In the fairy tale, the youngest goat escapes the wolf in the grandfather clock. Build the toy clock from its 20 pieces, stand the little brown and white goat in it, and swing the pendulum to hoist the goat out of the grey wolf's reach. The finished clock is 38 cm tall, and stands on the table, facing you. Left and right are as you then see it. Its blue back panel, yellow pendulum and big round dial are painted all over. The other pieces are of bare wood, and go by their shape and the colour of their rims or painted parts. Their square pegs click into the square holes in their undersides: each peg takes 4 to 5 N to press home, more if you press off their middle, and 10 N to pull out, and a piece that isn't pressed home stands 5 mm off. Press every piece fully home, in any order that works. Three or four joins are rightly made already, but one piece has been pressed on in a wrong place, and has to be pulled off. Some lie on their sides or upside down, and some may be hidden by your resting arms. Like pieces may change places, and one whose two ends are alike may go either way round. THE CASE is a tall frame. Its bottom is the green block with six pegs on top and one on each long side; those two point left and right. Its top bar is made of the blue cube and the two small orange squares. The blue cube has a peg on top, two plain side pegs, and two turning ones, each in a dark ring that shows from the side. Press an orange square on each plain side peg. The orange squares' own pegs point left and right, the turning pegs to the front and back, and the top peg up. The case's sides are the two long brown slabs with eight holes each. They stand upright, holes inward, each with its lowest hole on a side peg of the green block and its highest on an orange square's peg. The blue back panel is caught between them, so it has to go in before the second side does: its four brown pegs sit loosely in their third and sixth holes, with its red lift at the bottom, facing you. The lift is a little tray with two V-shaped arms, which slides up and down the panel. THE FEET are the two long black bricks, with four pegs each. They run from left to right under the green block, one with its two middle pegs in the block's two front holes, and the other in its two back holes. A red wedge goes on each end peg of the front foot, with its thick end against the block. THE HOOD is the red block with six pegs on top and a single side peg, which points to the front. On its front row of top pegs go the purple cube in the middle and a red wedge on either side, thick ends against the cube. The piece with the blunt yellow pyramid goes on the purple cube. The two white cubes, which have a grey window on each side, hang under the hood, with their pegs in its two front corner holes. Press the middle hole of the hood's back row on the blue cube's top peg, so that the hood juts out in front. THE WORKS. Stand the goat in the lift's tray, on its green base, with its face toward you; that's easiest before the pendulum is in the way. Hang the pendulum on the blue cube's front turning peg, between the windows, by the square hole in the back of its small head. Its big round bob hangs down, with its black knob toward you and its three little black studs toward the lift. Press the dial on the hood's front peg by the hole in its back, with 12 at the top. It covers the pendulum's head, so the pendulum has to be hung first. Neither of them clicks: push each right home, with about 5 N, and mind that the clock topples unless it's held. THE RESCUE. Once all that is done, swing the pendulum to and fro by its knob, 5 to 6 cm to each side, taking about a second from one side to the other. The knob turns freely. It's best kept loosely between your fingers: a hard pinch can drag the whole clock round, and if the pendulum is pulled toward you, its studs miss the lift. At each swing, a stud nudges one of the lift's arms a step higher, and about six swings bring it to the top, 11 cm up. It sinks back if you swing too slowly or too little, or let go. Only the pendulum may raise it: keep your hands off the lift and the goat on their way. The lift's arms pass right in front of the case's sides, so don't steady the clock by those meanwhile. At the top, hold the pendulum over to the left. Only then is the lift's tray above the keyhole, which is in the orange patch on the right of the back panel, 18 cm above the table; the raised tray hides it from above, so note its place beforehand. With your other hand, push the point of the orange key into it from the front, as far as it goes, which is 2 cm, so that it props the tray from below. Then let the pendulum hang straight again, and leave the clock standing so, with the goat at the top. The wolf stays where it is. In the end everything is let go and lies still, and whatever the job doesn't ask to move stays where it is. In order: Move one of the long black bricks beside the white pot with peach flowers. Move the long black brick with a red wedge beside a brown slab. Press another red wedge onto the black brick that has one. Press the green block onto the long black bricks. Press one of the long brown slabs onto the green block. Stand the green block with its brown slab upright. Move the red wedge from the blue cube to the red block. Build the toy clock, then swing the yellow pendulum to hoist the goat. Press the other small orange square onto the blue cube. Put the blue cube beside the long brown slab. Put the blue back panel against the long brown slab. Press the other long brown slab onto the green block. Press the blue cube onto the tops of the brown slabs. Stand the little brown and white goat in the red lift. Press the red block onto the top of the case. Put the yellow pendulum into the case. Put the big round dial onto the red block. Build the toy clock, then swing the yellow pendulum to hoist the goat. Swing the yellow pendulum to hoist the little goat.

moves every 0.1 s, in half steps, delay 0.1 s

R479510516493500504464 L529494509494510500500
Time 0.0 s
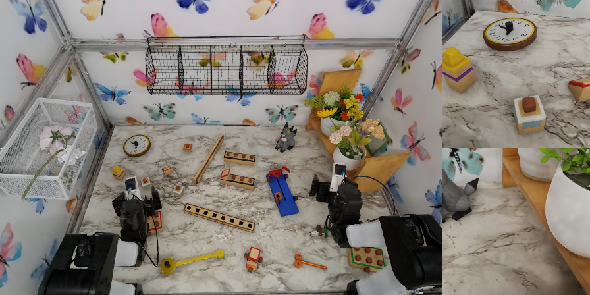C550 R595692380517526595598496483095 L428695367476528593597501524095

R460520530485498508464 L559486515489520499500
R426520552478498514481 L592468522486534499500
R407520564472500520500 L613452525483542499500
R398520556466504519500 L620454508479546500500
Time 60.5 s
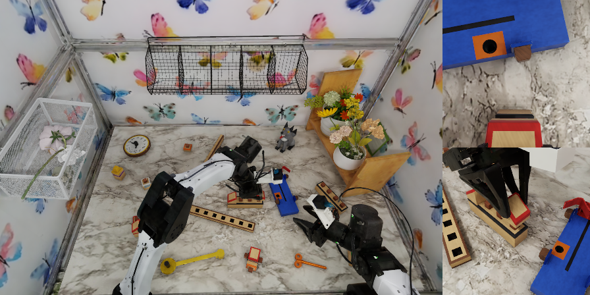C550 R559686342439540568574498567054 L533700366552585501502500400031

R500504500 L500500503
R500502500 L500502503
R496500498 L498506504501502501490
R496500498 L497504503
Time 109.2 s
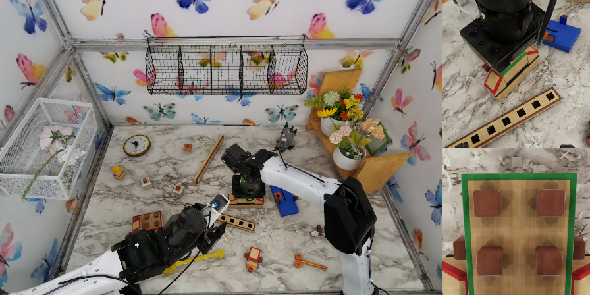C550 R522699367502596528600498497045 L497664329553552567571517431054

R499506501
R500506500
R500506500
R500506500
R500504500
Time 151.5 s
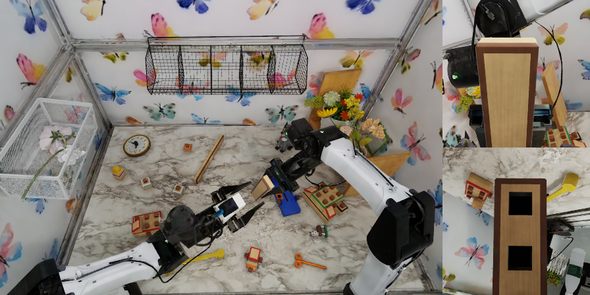C550 R527666347428566479552532421031 L521639332586479547551532420054

L522468510503500495500
L518472508503500495500
L512476505
L508480503
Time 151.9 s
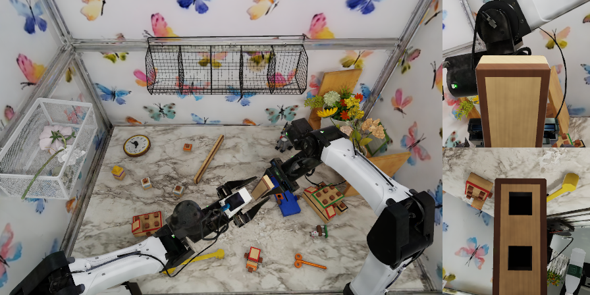C550 R527666347428566479552532421031 L523637334586478547552532420054

L507480499
L509476495
L507478496
L507478496
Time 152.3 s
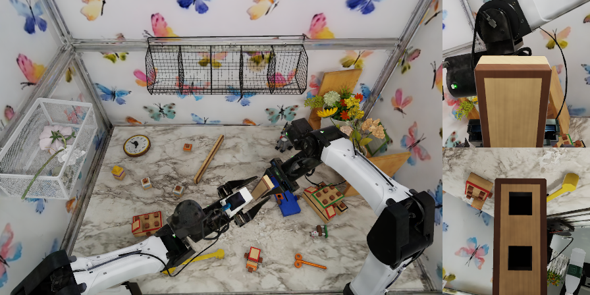C550 R527666347428566479552532421031 L524637334586478547552532420054

L504480499
L504480499
L506480498
L506480498
L506480498
L504478499
L504480499
L504482499
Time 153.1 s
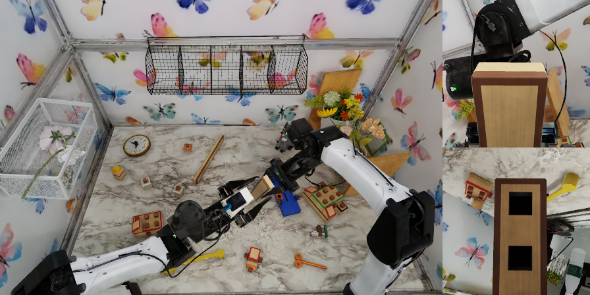C550 R527666347428566479552532421031 L524636334585477547552531421054

L504488499
L504488499
L504488499
L504488499
L503488500
L503490500
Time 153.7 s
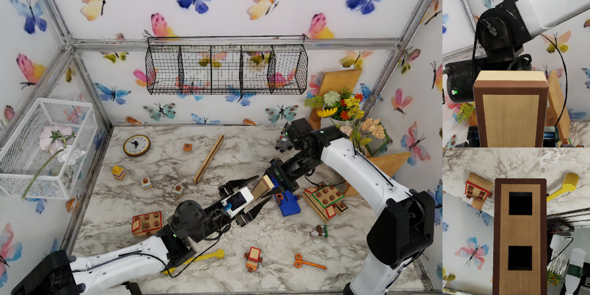C550 R527666347428566479552532421031 L524635334585477547552531421054

L503494500
L501494501
L503494500
L503496500
L503494500
L503494500
L503496500
L503496500
L503494500
L503496500
L501494501
L501492501
L501492501
L501494501
L501494501
L501496501
L501494501
L501494501
L501496501
L501496501
L501496501
L501496501
L501496501
L501496501
hold
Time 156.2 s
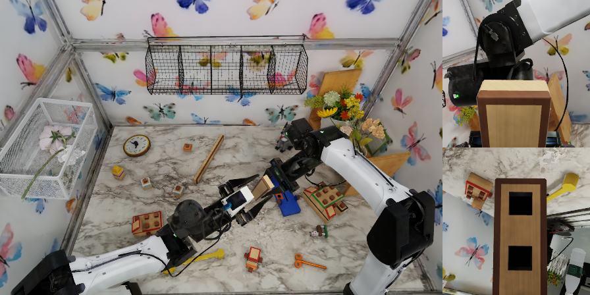C550 R527666347428566479552532421031 L524634334585476547553531421054

hold
L501504501
L501504501500500500462
L501504501500500500462
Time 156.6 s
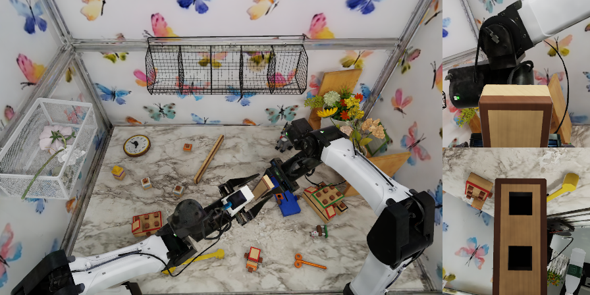C550 R527666347428566479552532421031 L524633334585476547553531421045

L501502501500500500480
L499502501500500500486
L500502503500500500486
L499502501500500500486
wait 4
R500500500500500500520
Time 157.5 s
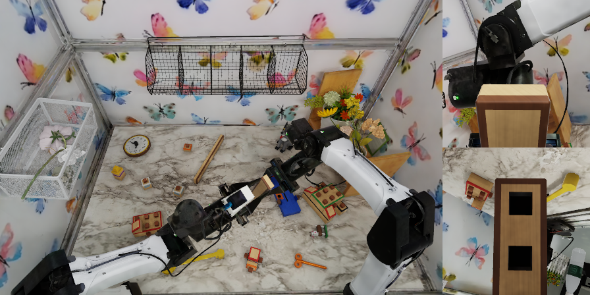C550 R527666347428566479552532421031 L525633334585476547553531421031

R500500500500500500520
R500500500500500500515
hold
hold
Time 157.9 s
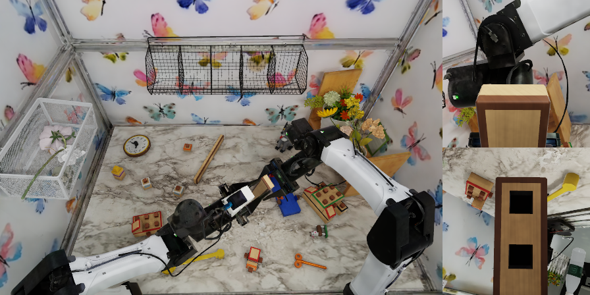C550 R527666347428566479552532421049 L525634334585476547552531421031

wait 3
R517492507
R533482513
R546474515
R550474511
R563494495510492499490 L502526487485504513490
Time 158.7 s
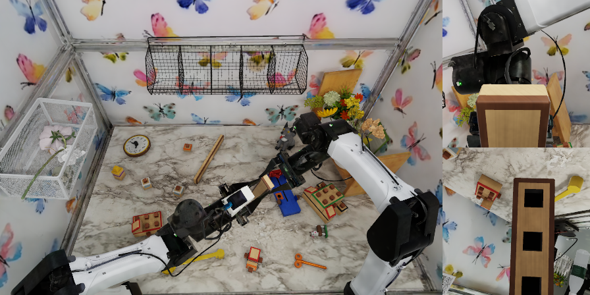C550 R532661351427566483550535421049 L525634334585476547552531421031

R575510482521488500490 L504552475469508525490
R601530466543484500494 L491584457448510541490
R620534455562480501500 L479602441432512550490
R623538458581476495500 L461596433428510548490
